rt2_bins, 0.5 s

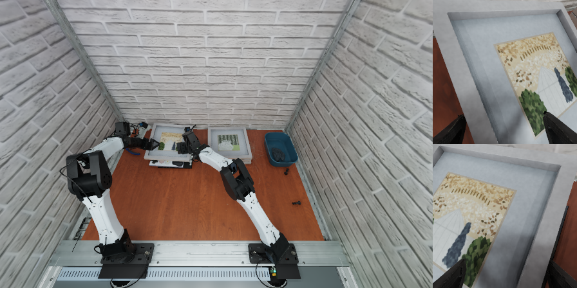R 539 125 71, 66 46 -60, 41 -88 -24, 87. L 540 320 92, 58 -43 -69, -42 -88 21, 83. Camera -45 -57 802, 63 -1 -78, 0 -100 1

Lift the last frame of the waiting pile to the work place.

0 79 133 147 139 121 125 22 79 135 129 130 127 129 32
